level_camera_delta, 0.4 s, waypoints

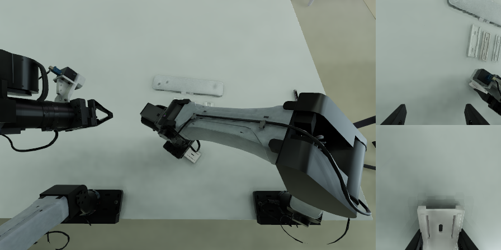R -22 547 128, 2 100 -2, 60 0 80, 40. L -253 398 180, 35 87 34, 93 -37 0, 65. Camera 564, 0 93 36, 100 0 0

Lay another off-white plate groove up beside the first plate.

R507445514499528537488 L530500502528498478501
